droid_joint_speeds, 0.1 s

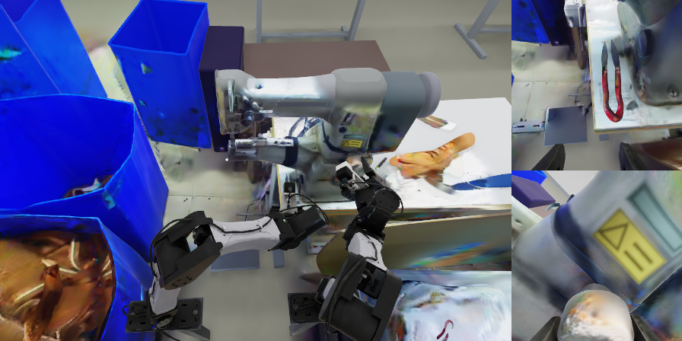R joints -34 68 21 46 -34 -47, 341 -337 215, 100 1 -1, 2 -70 71, 53. L joints -68 111 74 -23 -43 -51, 277 -134 82, 77 -7 -63, -10 -100 -1, 44. Camera -121 -22 891, 56 -3 -83, -5 -100 0

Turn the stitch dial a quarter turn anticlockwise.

[0.01, -0.01, -0.01, -0.01, 0.00, 0.00, 0.24, 0.00, 0.00, 0.00, 0.00, 0.00, 0.00, 0.52]
